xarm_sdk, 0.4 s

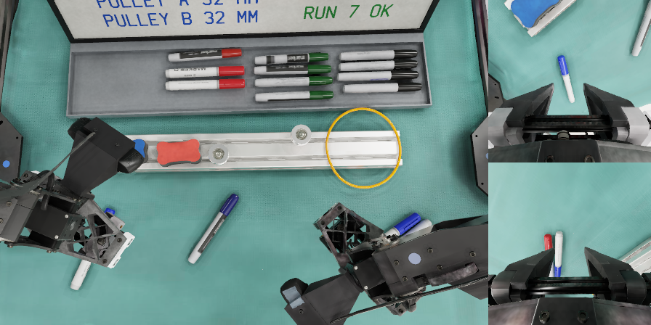R -146 -158 72, 4 -6 -100, 76 65 -1, 46. L -100 219 106, 2 3 -100, -55 -83 -3, 45. Camera -130 1 681, 20 0 -98, 0 -100 -1
right.set_servo_cartesian([-145.6, -158.1, 72.0, -179.5, 3.7, 130.4])
right.set_gripper_position(588)
left.set_servo_cartesian([-100.0, 219.3, 106.3, -178.2, -0.1, -33.5])
left.set_gripper_position(578)

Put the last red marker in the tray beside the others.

right.set_servo_cartesian([-149.3, -207.8, 69.2, -179.6, 3.7, 128.2])
right.set_gripper_position(597)
left.set_servo_cartesian([-128.8, 244.4, 86.1, -178.3, -0.4, -26.8])
left.set_gripper_position(587)
